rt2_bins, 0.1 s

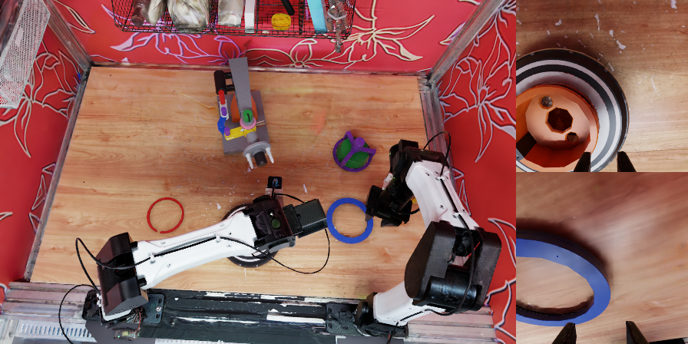R 243 -330 57, -25 9 -96, -37 -93 1, 37. L 192 -57 123, 25 0 -97, -2 -100 -1, 17. Camera 24 -38 890, 38 2 -93, 5 -100 -1

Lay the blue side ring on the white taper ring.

0 127 128 123 128 127 127 153 128 128 128 128 128 128 209
